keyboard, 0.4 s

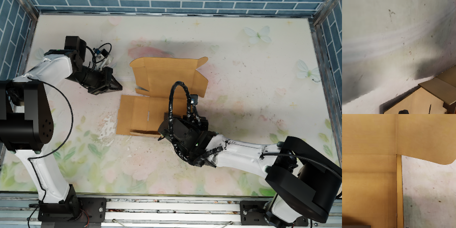R 69 791 296, 7 65 76, 100 -4 -6, 7. L -179 800 405, 67 74 5, 74 -67 1, 0. Camera 839, 0 93 36, 100 0 0

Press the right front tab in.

R> x5 L> a1
